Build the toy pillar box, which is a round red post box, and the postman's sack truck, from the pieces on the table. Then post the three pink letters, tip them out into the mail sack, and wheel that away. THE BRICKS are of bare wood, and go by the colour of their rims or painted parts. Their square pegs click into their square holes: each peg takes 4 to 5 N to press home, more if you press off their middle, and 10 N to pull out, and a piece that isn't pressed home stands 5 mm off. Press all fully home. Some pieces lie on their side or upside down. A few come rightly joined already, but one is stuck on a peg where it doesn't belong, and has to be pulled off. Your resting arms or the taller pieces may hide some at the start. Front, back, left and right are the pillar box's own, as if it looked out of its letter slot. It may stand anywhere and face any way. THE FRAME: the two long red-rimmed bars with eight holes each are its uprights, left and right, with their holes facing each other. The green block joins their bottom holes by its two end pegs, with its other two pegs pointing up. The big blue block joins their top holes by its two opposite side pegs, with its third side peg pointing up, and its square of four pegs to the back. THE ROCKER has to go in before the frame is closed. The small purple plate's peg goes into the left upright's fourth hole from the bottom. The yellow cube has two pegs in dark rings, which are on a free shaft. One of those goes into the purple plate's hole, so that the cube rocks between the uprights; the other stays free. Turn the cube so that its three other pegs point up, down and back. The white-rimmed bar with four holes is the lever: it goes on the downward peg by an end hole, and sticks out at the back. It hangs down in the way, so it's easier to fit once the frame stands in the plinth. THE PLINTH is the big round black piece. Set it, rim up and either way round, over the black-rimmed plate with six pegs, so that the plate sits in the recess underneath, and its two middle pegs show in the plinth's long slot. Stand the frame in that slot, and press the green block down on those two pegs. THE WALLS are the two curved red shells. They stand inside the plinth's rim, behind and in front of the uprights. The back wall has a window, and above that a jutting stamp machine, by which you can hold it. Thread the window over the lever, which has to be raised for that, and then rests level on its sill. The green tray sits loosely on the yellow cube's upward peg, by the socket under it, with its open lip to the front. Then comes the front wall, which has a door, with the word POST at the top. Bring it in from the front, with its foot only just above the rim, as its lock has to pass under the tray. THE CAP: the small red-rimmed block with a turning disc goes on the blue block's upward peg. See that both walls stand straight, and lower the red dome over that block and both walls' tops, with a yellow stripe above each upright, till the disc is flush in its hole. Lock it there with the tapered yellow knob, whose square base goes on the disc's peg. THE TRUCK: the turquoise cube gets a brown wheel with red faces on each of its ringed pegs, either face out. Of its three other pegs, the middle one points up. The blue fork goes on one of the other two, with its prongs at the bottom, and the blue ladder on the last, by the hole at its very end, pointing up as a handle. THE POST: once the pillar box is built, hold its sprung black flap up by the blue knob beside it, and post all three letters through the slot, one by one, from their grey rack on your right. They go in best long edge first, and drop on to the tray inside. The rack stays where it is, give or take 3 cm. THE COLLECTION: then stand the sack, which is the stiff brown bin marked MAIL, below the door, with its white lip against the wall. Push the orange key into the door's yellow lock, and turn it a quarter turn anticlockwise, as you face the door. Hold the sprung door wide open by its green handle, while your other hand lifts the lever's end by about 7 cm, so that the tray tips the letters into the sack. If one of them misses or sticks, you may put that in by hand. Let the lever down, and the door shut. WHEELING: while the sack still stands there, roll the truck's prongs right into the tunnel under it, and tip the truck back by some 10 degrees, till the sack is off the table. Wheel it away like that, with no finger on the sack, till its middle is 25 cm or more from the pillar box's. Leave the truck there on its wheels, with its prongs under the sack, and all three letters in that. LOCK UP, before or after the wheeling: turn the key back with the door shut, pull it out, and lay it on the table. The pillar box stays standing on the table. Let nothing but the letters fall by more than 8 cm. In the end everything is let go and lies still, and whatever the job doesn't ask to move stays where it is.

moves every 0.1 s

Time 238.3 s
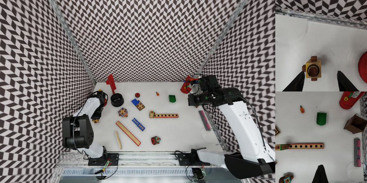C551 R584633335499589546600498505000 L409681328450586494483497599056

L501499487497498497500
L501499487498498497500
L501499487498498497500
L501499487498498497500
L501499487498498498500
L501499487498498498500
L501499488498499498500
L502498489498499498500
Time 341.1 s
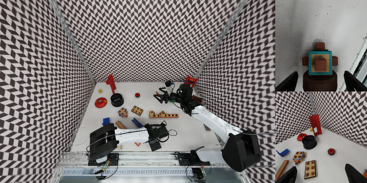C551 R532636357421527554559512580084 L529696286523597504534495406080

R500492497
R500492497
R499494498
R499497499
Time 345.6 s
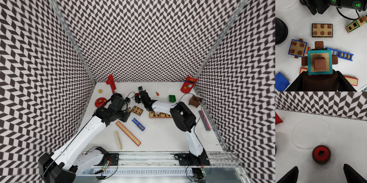C551 R501685386468552579593503535079 L478660323529586541587493452052

R496522501501508497500 L485480505508495499490
R499519505501507498500 L487482505507495499490
R501517508501506498500 L487482504507495499490
R501515509501505499500 L488482504507496499490
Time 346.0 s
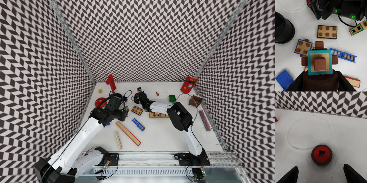C551 R499689387472552581595501531079 L474658325528585545590494456052

R501513509501504499500 L489483503506496499490
R502513508500504499500 L491484503506497500490
R503514507500504499500 L492485502506497500490
R503514506500503498500 L493484502506498500490
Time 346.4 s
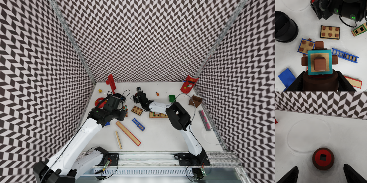C551 R498690389472551582595502531079 L471657325526584547591495459052

R504515505499503498500 L493483502506497499490
R504514504499503498500 L494484502506498499490
R504514503499503498500 L496485502506498499490
R505514502499503498500 L497485502506499499490
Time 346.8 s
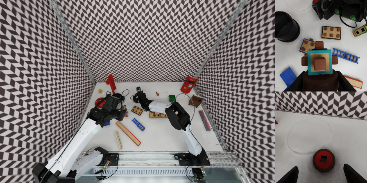C551 R497690390472550582595502531079 L470656325525584548591495460052

R505515501499503498500 L498486502505499499490
R505515501499503498500 L498487502505499499490
R505515501499503498500 L498487502505499499490
R505515501499503498500 L498486502505499499490
R505515501499503498500 L498487502505499499490
R505513501499503498500 L498487502505499499490
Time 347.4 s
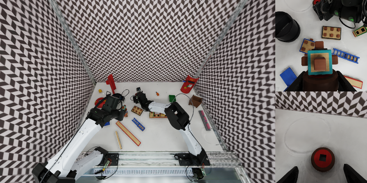C551 R498693390474551582595501530079 L470656325525584548591496460052

R504507501 L498486502505499499490
R502500501 L498486502505499499490
R501498501 L498486502505499499490
R501498501 L498486502505499499490
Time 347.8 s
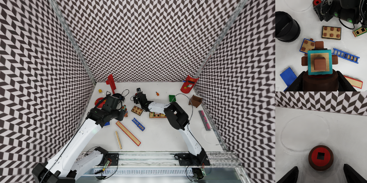C551 R498694390475552582596500529079 L470656325525584548591496460052

R500498501 L498486502505499499490
R500498501 L499487502505499499490
R500498501 L499489503504499499490
R500498501 L500493503
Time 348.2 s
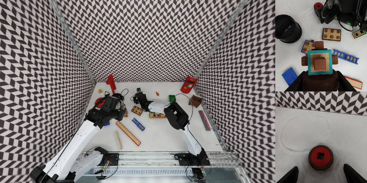C551 R498694390476552582596500529079 L470654325525582551592496460052

R500498501 L500496502
R500498501 L501496502
L501496502
L501496502
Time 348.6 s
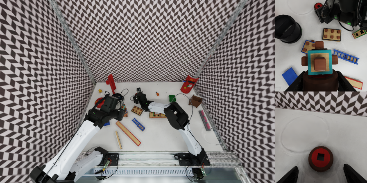C551 R498693391476551582596500528079 L469654325525582551592496460052

L501496502
L501496502
L501497502
L501498501
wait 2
R500501501500499500500
R499502503500498500500
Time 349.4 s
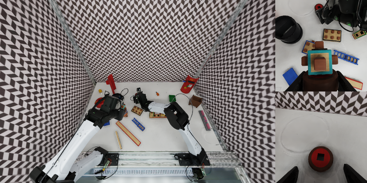C551 R499693391476551582596500528079 L469653325525582552592497461052

R498505506499496499500
R497507508499493499500
R495510508499493499500
R494512506498493498500
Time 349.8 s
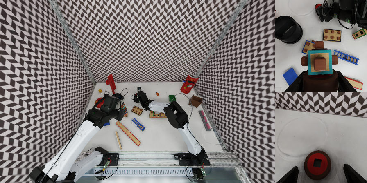C551 R499694394474551582596501529079 L469653325525582552592497461052

R493510504499494498500
R493508503499494498500
R493507503499495499500
R493507503499496499500
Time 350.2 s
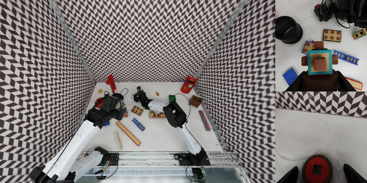C551 R498696397472551582595501531079 L469653326525581552592497461052

R494508501498496498500
R495509500498496498500
R496508500498497498500
R497508499498497498500
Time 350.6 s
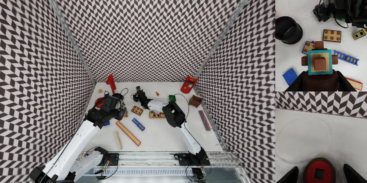C551 R497696398472551582595501532079 L470653326525581552592497461052

R498507498498497498500
R498506497498497498500
R498506497499497498500
R498505497499497498500
R498505497499497499500
R498505497499497499500
R498505497499497499500
R498505497499497499500
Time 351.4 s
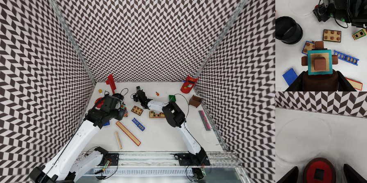C551 R497697398472551581595501532079 L470653326525581552592497461052

R498505497499497499500
R498505497499497499500
R499505498
R500505498
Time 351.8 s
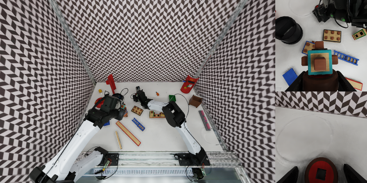C551 R496697398470551581594501534079 L470653326525581552592497461052

R501505498
R501504498
R501505498
R501505498
R501505498
R501504498
R501505498
R501505498
R501505498
R501505498
R501504498
R501504499
